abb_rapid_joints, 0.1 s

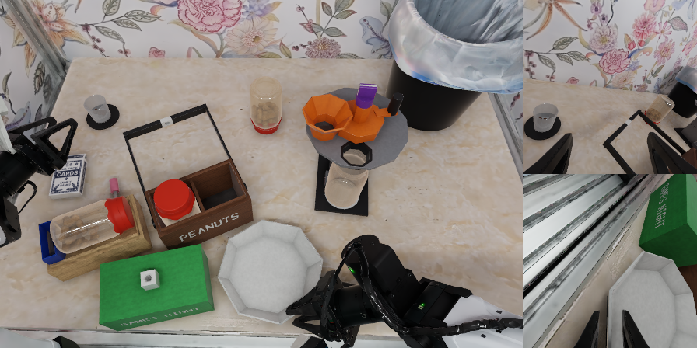R joints 46 71 19 2 -35 -77, 116 -45 49, -5 78 -63, 70 47 53, 23. L joints 31 97 39 51 57 -17, 408 387 188, 90 -43 -5, -38 -84 38, 73. Camera 3 -1 710, 51 3 -86, 3 -100 -2
T_ROB_R: MoveAbsJ [45.9,70.9,19.2,1.5,-35.0,-77.4], vmax, fine, tool0;
T_ROB_R: g_MoveTo 23.3;
T_ROB_L: MoveAbsJ [30.6,96.7,38.9,50.9,56.8,-17.1], vmax, fine, tool0;
T_ROB_L: g_MoveTo 72.7;

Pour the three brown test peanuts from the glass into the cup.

T_ROB_R: MoveAbsJ [42.8,67.3,20.1,-5.6,-37.2,-80.1], vmax, fine, tool0;
T_ROB_R: g_MoveTo 23.7;
T_ROB_L: MoveAbsJ [27.5,102.8,43.1,48.2,49.7,-8.5], vmax, fine, tool0;
T_ROB_L: g_MoveTo 72.4;
